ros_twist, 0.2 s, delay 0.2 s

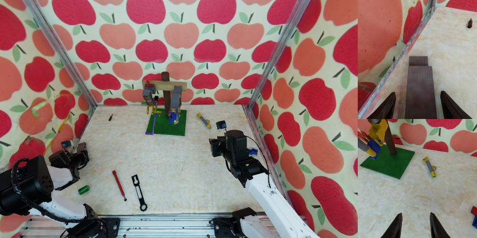R 316 -223 203, 81 20 -55, 25 -97 0, 39. L 333 503 37, 79 33 -52, 39 -92 0, 64. Camera -59 -56 798, 65 0 -76, 0 -100 0

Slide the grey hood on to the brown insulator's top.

right_twist: {linear: {x: 0.000, y: 0.000, z: 0.000}, angular: {x: 0.00, y: 0.00, z: 0.00}}
right_gripper: {position: 0.040}
left_twist: {linear: {x: 0.000, y: 0.000, z: 0.000}, angular: {x: 0.00, y: 0.00, z: 0.00}}
left_gripper: {position: 0.064}
